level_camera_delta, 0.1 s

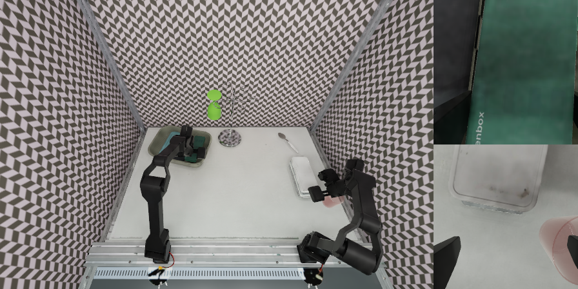R 477 762 345, -1 96 28, 98 -4 19, 85. L -150 822 608, 10 91 40, 99 -4 -14, 68. Camera 877, 0 77 64, 100 1 0

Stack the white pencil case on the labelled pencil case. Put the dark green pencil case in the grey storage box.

R535489503477467489501 L500512500500500500459
